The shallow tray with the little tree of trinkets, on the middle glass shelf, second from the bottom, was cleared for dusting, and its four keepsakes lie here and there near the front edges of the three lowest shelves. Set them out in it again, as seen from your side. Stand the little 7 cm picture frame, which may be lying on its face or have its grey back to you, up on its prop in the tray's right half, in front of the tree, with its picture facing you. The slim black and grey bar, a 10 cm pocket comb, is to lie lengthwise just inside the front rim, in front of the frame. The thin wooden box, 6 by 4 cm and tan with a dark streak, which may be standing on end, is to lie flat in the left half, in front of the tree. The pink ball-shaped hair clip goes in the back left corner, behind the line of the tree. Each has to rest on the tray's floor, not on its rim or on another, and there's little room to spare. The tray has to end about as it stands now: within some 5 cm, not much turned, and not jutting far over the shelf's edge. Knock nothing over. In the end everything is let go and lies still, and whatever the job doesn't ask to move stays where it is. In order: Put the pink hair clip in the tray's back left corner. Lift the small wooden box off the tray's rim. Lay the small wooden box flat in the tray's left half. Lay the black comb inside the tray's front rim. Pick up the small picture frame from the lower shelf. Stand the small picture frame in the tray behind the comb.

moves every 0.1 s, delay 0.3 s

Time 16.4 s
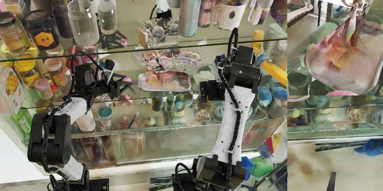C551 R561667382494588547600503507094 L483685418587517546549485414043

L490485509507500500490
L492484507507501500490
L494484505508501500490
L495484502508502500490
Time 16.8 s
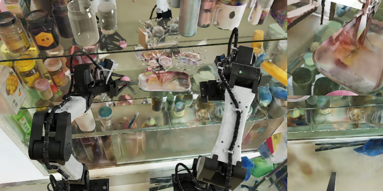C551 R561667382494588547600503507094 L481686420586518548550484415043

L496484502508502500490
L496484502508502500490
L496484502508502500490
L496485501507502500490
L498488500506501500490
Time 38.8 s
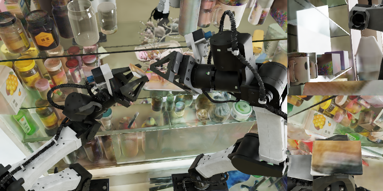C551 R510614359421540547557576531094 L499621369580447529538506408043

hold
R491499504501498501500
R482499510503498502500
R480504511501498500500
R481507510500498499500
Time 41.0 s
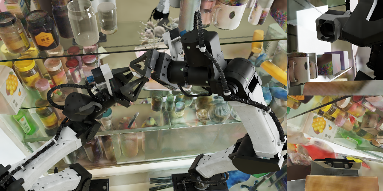C551 R497620367420540546556576532094 L499621369580447529538506408043

R497505503499500499500
R499501501
hold
hold
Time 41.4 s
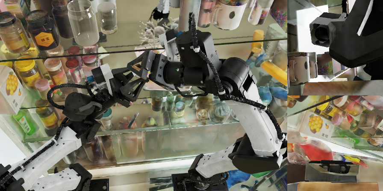C551 R496622368421542545558575531094 L499621369580447529538506408043

R500499500500500500460
R500499500500500500460
R500499500500500500479
R499499500500499500493
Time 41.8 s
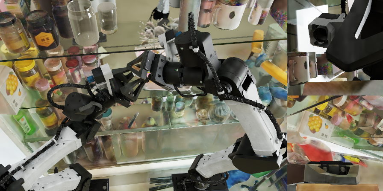C551 R496622368421542545558575531074 L499621369580447529537506407043

R499499500500499500493
R499499499500499500493
R500498499
R501498499
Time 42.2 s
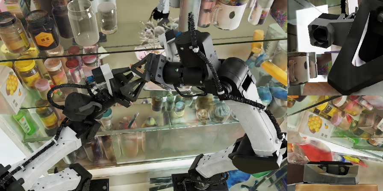C551 R496622368421542545558575531061 L499621369580447529538506408043

R501498499
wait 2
L501500500500500500516
L500500500500500500516
L500500500500500500513
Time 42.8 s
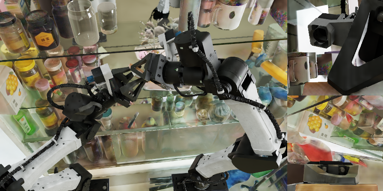C551 R495622368422542545558575531061 L499621369580447529538506408043

hold
hold
hold
L491507491500505500500
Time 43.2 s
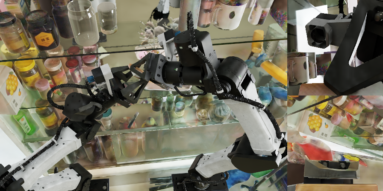C551 R495622368421542545558575531061 L499621369580447529537506407056

L483514480500510500500
L483512481501509500500
L481514490501503499500
L481519500501497500500
L477530507499492501500
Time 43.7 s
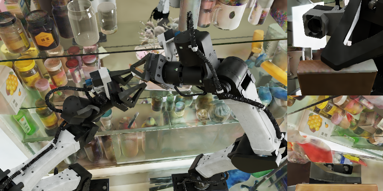C551 R495622368421542544558575531061 L496626366582449526533505406056

L482519505500493500500
R503502508503504498490 L489519509499494500493
R505505516506507496490 L495522514497493501493
R507508523508509494490 L497533521495491503494
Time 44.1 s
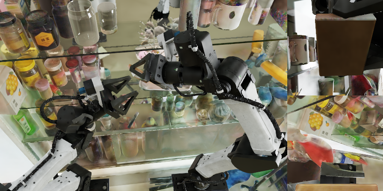C551 R495622368421542544558575532061 L491634367582452530537504407056

R506509521507509494490 L497526520496491502500
R505516519506509492490 L495527522496490503500
R505521518506510491490 L495531525495489503500
R506528519506511489490 L495540528493488505500
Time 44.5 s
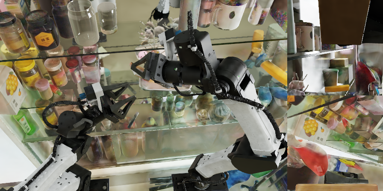C551 R496623371424543549561572532061 L490642368583455534539502408052

R505520515505509491490 L495530524494490503500
R506519512505509492490 L494528523495489504500
R507521510505511492490 L493531523495489504500
R508529510504512490490 L494541526492488506500
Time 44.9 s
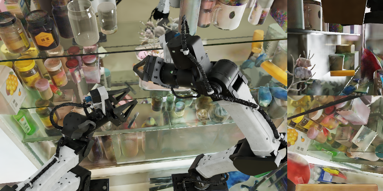C551 R498631377434548558572564528061 L491654373583464542544497410052

R508523509503511493490 L494534523493489505500
R507522510503511493490 L494532522494489506500
R507523508504511493490 L494534521495489507500
R506528507505511491490 L495544523492488509500
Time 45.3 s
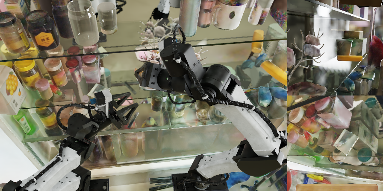C551 R500638379443552564579555525061 L491665378583472549549492413052

R505522506504510493490 L495537520493489508500
R504521509504510492490 L495536518494490508500
R503523511505510491490 L496537517495490509500
R502531512505510488490 L498545517493490511500
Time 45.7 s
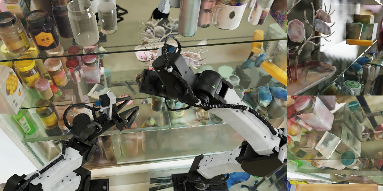C551 R500644380451554568585548523061 L491674381582480554553490416052

R501526510503508490490 L498534514495492509500
R502524511504508490490 L497532513496492510500
R502524513506509489490 L495536513495491511500
R501532515506509485490 L496543514494491513500
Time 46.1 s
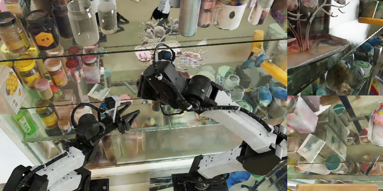C551 R501652382462556573591538518061 L491688385579496561560488421052

R501526511505507487490 L496534511495492510500
R505527517505509486490 L496534512496492511500
R510530522506512484490 L497537512496492512500
R511531521506512484490 L497531512498492511500
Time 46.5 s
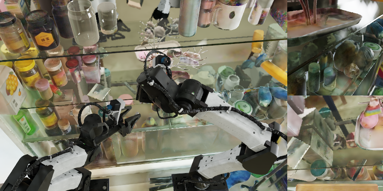C551 R501658385470556577594531514061 L491697387577506564564488424052

R513536523506512481490 L500529515498492511500
R515538523506512481490 L502523519500491510500
R515531519505511483490 L503514520502492507500
R513527513503508485490 L502512522502491505500
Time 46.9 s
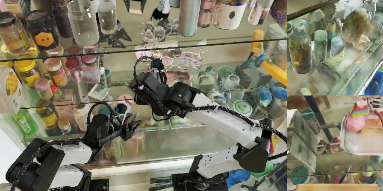C551 R502667391483556581598518508061 L491713389571526565569489429052

R512522507502506488490 L502509524503491503500
R512522505501505489490 L503511523502491503500
R511519503500505490490 L497513526503489503500
R510514503500504491490 L492512530504487502500
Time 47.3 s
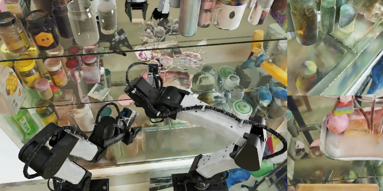C551 R504674395493556583600508502061 L491726390565540565573490433052

R509511502501504492490 L488514534504486502500
R509510502501504493490 L491504531506488500500
R509510502501504493490 L486502533507488500500
R509510502501504492490 L482504533508488501500
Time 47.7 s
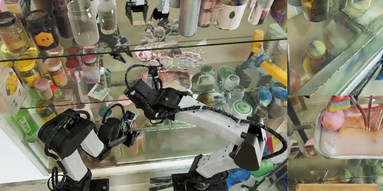C551 R504676395496556583600506501061 L489738392556551565578493438051

R508509501500503493490 L479510533507488503500
R506506500500502495490 L481509529507490504500
R505503499500501497490 L486503525507492503500
R504502499 L488500521507493501500
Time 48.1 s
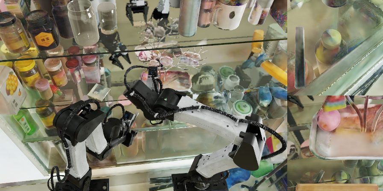C551 R505678396499556583600503500061 L485745396548556568584495445051

R503502498 L490500517505494501500
R502502498 L490501515504495501500
R501501498 L491499515505495501500
R501501499 L491501514504496501500
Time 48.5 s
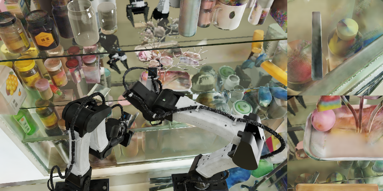C551 R506678396502555584600500498061 L480752399541559569587497450051

L492501513504496501500
L492500514504496501500
L494499514504496501500
L495497514505497500500
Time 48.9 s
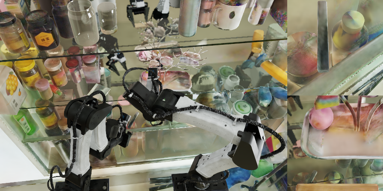C551 R507679396502555583600499498061 L478754398539561568588497452051

L496497513505497500500
L496497512505497500500
L497495513506497500500
L497493513506497500500
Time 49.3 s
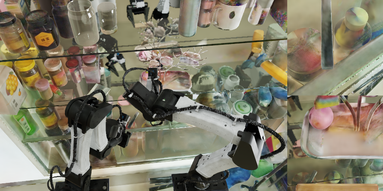C551 R507679396502555583600499498061 L477755399538562568588497453051

L497493513506497500500
L497494512505498500500
L497495509504498500500
L498497505
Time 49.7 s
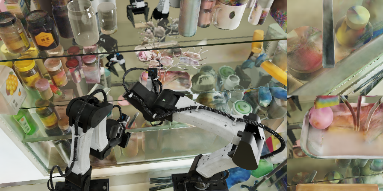C551 R507679396502555583600498498061 L477755399538562569589498454051

L500499502
hold
hold
hold
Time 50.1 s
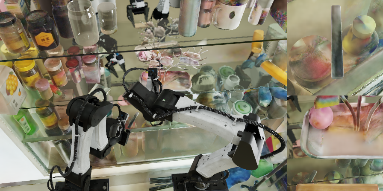C551 R507679396502555583600498498061 L476754402537559572589499455051

hold
R492495512504498503490
R484492525507495505490
R482491526508494506490
R486498531506495504490
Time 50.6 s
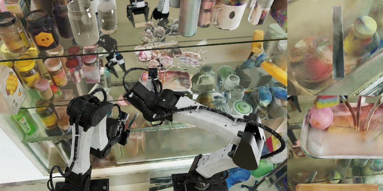C551 R507679396502555583600498498061 L476754402536559572589500455051

R490506534505497503490
R495512538503498502490
R493517538502498501490
R492517532500498500490
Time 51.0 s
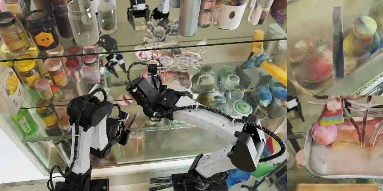C551 R507679405501551586600501499061 L476754402536559572589500455051

R493517527499499499490
R492510518
R491506512
R489503508501497502490
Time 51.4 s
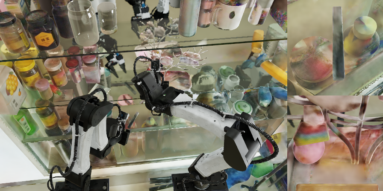C551 R510685414505551586600498495061 L476754402536559572589500455051

R490502507501497502490
R491503506501498502490
R491503506
R493503505
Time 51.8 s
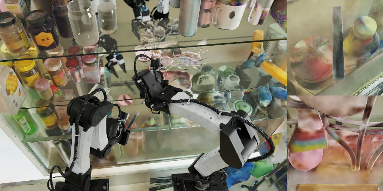C551 R510686415505551586600498496061 L476754402536559572589500455051

R493504509501498501490
R494502513501497502490
R496501511
R497503510501499502490
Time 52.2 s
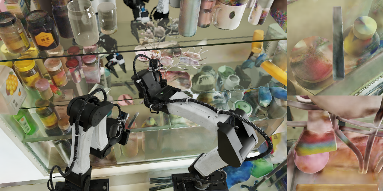C551 R508687417503551586600499497061 L476754402536559572589500455051

R497504508
R498505508
R499506505
R500506503500500500490
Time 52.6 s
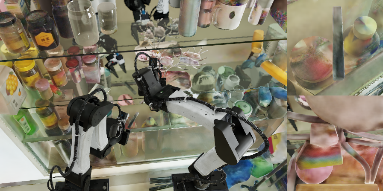C551 R507688420501550586600501498061 L476754402536559572589500455051

R500507501
R501508501499501499490
R501507501
R501504501
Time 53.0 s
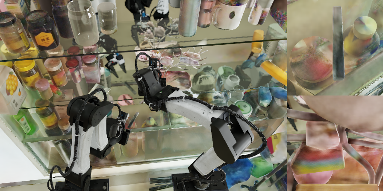C551 R507690421501550586600501498061 L476754402536559572589500455051

R501502500
hold
hold
R501500500500501500514
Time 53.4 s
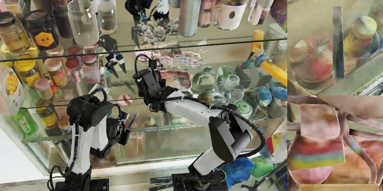C551 R507692422502551586600500498061 L476754402536559572589500455051

R501500500500501500512
R501500500500501500508
hold
hold
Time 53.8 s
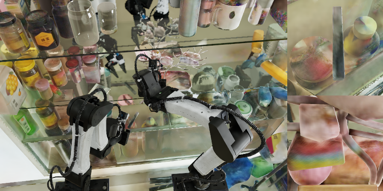C551 R507692422502551586600500498072 L476754402536559572589500455051

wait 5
R505491492499503498500 L504503508501501500500
R510482484498505497500 L508507515
R513476471498506497500 L510510521502501499500
R514471461500507498500 L511510523
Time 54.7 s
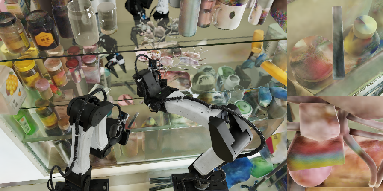C551 R508692422503551586600499497072 L476754402536559572589500455051

R514473462501506499500 L508507518
R511474460501504500500 L507503515503501499500
R507475459501502500500 L505503511
R503475456501499500500 L504505510
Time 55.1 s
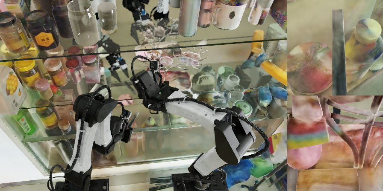C551 R510688413508553585600497492072 L480759409536559572589500455051

R500475457499493500500 L505506511
R498477458497487499500 L506506513
R513489466494485497500 L504502510503501499500
R527500472491484495500 L503498507503501499500
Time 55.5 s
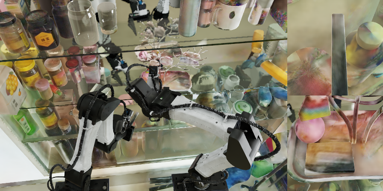C551 R508683402505553585600497495072 L481762412536560572589500455051

R537505473490482495500 L501495504503501499500
R541509471489479495500 L501495503503501499500
R530509473490479496500 L501495503503501499500
R525505470494476498500 L501495503503501499500
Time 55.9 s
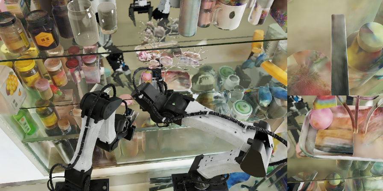C551 R514679394495555584600499507072 L482764413536560572589500455051

R523505468496474499500 L501495503503501499500
R518506470497476499500 L501496503
R517501472501478500500 L501497502502501499460
R513501474504478500500 L501498501501501499460
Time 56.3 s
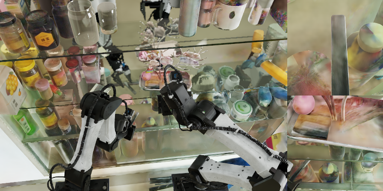C551 R527678388484557580598502519072 L482764414536559572589500455051

R506505479502481499500 L501498500500501500475
R502503481503484499500 L501499499500500500493
R496502483503484499500
R502502485503489500500
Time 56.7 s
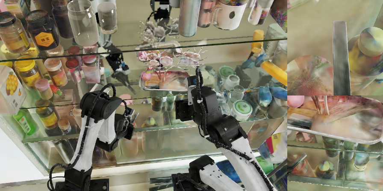C551 R540676384481553583598502521072 L482763414537558573589500455012

R500499487504492500500
R493497489503491500500 L500500499500500500504
R491497491503491500500
R495496493503494501500
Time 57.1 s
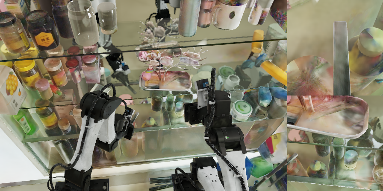C551 R545676382482551584598501521072 L482763414537558573589500455012

R497494494503496501500
R496493493504496501500
R495493493504496500500
R495492494504496500500
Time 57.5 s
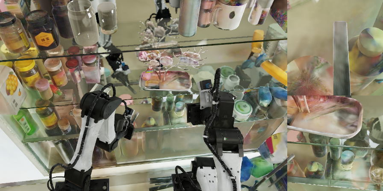C551 R547676382482550585598501520072 L482763414537558573589500455012

R493493493504495500500
R492493494504495500500
R490493493504494500500
R490493493504493500500
